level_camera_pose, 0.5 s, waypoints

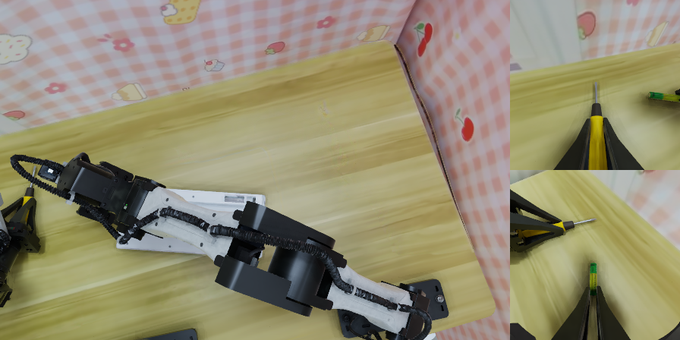R -322 733 127, -66 72 23, 34 2 94, 9. L -454 745 99, 6 45 89, 100 -2 -6, 17. Camera 758, 0 98 22, 100 0 0
R419683282434572523534502594009 L387686275506545589600498494017

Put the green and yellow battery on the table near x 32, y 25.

R417683283433570525535500594005 L387687274507544590600498493000
